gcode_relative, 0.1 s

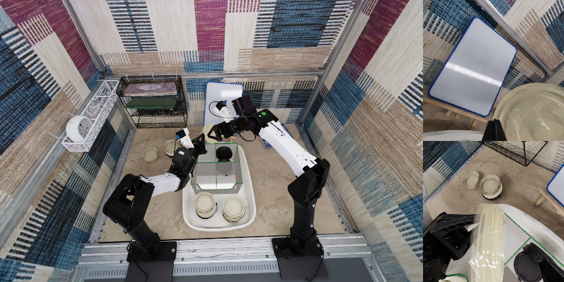R 410 16 302, 35 68 -65, 68 -66 -32, 92. L 430 83 254, 91 -41 7, -36 -69 63, 1. Camera -138 43 891, 64 0 -77, -3 -100 -2

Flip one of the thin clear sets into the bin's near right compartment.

T1 G91 G1 X0.0 Y-0.1 Z0.5 A0.0 B0.0 C0.0 S92.4
T2 G91 G1 X0.0 Y0.0 Z0.0 A0.0 B0.0 C0.0 S0.0
